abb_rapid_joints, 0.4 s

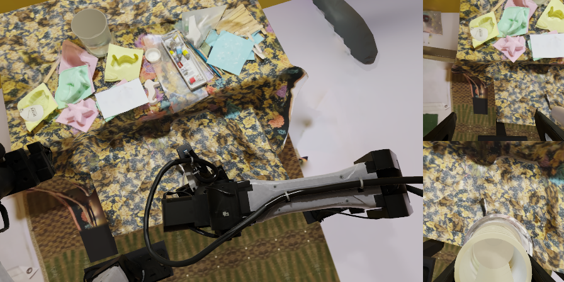R joints 78 107 94 -67 26 65, 153 57 168, 45 7 -89, 18 -98 1, 68. L joints 13 77 100 -84 7 11, 276 355 331, 50 0 -86, 1 -100 0, 89. Camera 68 59 848, 24 -9 -97, -33 -94 0
T_ROB_R: MoveAbsJ [77.6,106.9,94.0,-67.0,26.0,65.2], vmax, fine, tool0;
T_ROB_R: g_MoveTo 67.8;
T_ROB_L: MoveAbsJ [13.2,76.7,100.0,-84.0,6.9,11.0], vmax, fine, tool0;
T_ROB_L: g_MoveTo 89.1;

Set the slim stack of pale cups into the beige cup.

T_ROB_R: MoveAbsJ [76.8,105.6,91.5,-66.1,24.6,63.9], vmax, fine, tool0;
T_ROB_R: g_MoveTo 84.9;
T_ROB_L: g_MoveTo 89.7;
